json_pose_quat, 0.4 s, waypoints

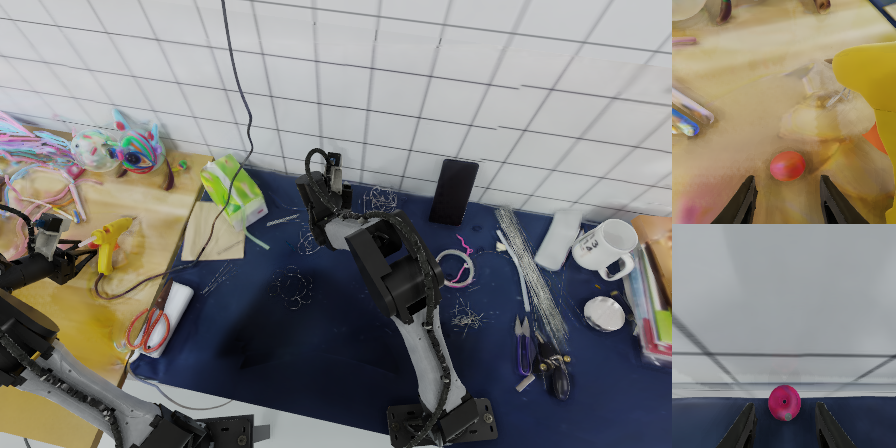R 550 -75 16, 83 -23 -51, -26 -97 3, 43. L 415 522 20, 64 -41 -65, -53 -85 2, 46. Camera 24 -33 819, 46 -4 -89, -8 -100 0
{"right": {"position": [0.550, -0.075, 0.016], "rotation": [0.075, 0.861, -0.106, 0.491], "gripper": 0.043}, "left": {"position": [0.415, 0.522, 0.020], "rotation": [0.122, 0.873, -0.246, 0.402], "gripper": 0.046}}

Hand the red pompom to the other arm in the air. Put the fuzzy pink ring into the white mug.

{"right": {"position": [0.562, -0.077, 0.010], "rotation": [0.074, 0.857, -0.106, 0.498]}, "left": {"position": [0.428, 0.516, 0.011], "rotation": [0.123, 0.875, -0.247, 0.397], "gripper": 0.047}}
